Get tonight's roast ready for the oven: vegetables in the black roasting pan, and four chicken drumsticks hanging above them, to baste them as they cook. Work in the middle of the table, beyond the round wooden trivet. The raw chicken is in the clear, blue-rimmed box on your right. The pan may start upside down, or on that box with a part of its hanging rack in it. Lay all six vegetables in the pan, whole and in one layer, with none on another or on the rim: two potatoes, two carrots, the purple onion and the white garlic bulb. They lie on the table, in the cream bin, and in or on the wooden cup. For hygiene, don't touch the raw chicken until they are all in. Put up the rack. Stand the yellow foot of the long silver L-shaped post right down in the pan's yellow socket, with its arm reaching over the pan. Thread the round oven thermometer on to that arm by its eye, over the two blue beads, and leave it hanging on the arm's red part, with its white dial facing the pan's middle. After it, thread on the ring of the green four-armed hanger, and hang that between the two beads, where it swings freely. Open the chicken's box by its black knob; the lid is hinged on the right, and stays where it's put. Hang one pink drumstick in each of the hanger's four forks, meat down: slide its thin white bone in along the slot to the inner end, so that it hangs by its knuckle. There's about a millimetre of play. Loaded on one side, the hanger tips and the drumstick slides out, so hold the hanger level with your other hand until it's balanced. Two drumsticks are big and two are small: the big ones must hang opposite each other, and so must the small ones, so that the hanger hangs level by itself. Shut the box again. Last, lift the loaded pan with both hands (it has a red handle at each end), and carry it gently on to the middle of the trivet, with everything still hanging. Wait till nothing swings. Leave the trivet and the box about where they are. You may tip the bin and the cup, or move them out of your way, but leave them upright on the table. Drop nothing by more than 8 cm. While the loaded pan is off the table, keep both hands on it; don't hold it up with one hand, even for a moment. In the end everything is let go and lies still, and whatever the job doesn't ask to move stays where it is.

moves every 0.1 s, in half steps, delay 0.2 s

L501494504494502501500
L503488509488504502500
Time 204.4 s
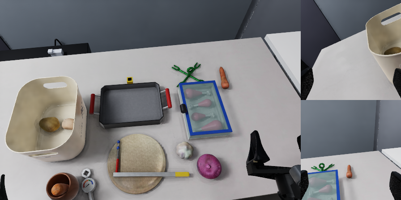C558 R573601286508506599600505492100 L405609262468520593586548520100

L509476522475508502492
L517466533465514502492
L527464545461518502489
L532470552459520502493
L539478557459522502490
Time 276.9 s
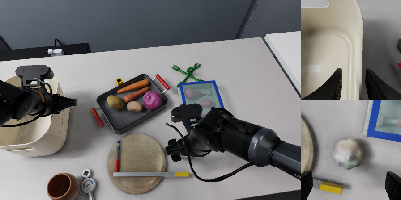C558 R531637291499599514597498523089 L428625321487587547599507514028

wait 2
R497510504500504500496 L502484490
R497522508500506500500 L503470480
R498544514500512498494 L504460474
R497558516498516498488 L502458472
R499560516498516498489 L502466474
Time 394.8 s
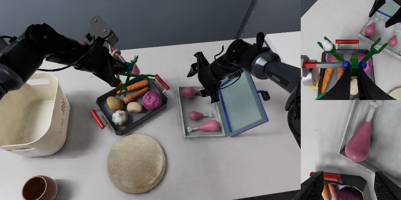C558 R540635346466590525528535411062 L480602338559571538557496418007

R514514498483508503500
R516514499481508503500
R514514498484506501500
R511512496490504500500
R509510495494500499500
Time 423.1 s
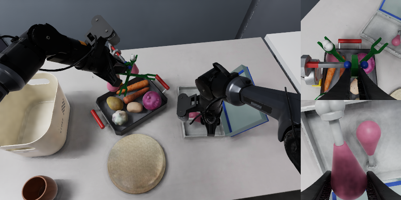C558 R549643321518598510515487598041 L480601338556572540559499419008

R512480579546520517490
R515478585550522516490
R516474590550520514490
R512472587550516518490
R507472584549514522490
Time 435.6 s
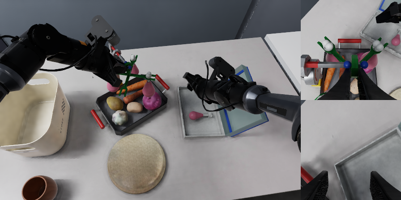C558 R544639346487579560578545456051 L480602338556573540559498419008

R538520476466540511500
R533520471466540511500
R526518466464540512500
R522516463463540514500
R515512460463538516500
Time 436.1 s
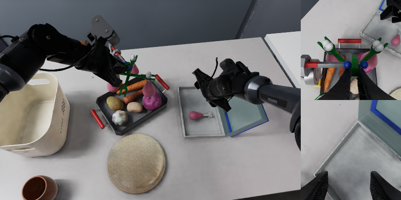C558 R550642343495589546561539431051 L480602338556573540559498419008

R509510459463536516500
R501506456461536518500
R497504455460534520500
R492498452458534522500
R487494453460530520500
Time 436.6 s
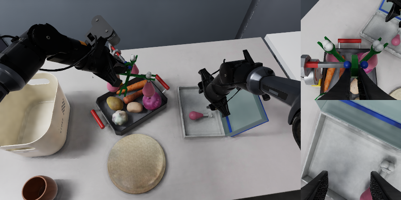C558 R550643336492597523536524410051 L480602338556573540559498419008

R490494464471522516500
R489494468476518512500
R490494472478516511500
R492492476478514511500
R494492475478512509500
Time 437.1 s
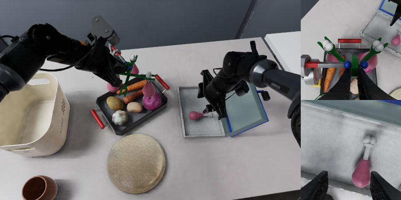C558 R547641330483598507521511403051 L480602338556573540559498419008

R496494477483510507500
R495494479483510507500
R495494479483510507500
R497494481485510508500
R501496484487508504500
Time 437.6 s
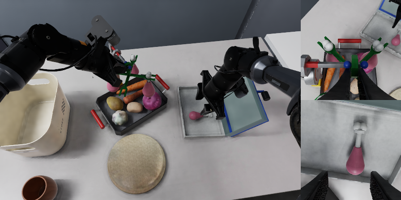C558 R544639328477597499515503401051 L480602338556573540559498419008

R504498486491506503500
R506500489494504501500
R506500491494504499500
R506500491494504499500
R506500489494504499500
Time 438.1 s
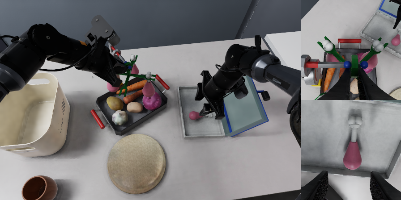C558 R544639327475597497513500401051 L480602338556573540559498419008

R506500491
R505500495
R503500496
hold
hold
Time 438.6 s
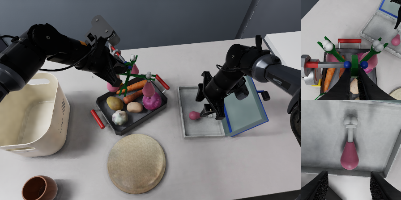C558 R544639326475597495511498401051 L480602338556573540559498419008

hold
R498512498499498504500
R496522499499500506500
R492540499498500510500
R488550500500500514500
R488550500500500514500
R491538503500500510500
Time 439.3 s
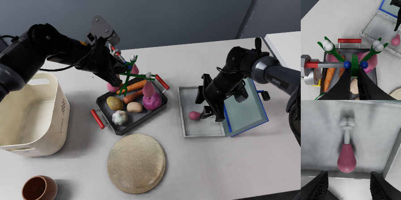C558 R543643325471595493511496401051 L480602338556573540559498419008

R491530503501500506500
R491526503
R492526501
R492526501
R490524500
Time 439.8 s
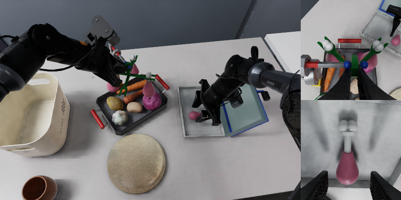C558 R542648325467594493511496401051 L480602338556573540559498419008

R490524500
R488522500
R490518498
R492512499
R494508499502498502492
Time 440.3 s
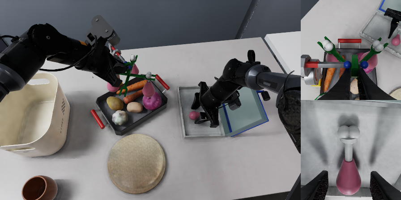C558 R542652326467594493510496401051 L480602338556573540559498419008

R494508499502498502492
R494508499502498502485
R496508499502500500485
R496506499502500500485
R498502500500500500485
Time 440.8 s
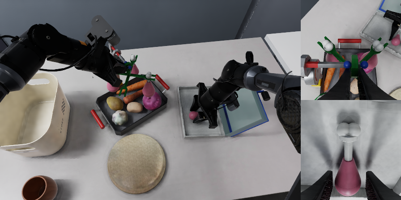C558 R541653325466594494511497401034 L480602338556573540559498419008

R498502500500498500485
R498502498500498500485
R498502500500500500492
R500502500500500500492
R500502498500500500492
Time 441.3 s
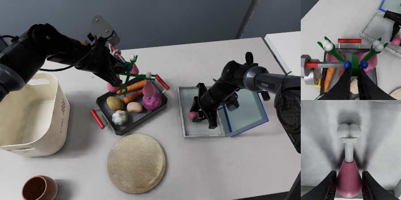C558 R541653325466594494511498401031 L480602338556573540559498419008

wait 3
R500484498
R500466498 L502500498
R488450500506496501490
R475436504512490502490
R450446506526482504490
R434462508534476505490
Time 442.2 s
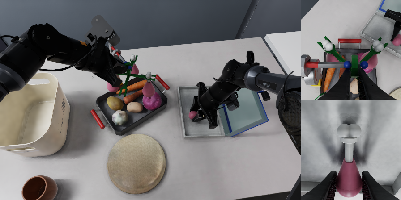C558 R539649325465594495512499401031 L480602338556573540559498419008

R426474508542470505490
R423476512546470505490
R427472511548472504490
R430470507548474502490
R435468504549474500490
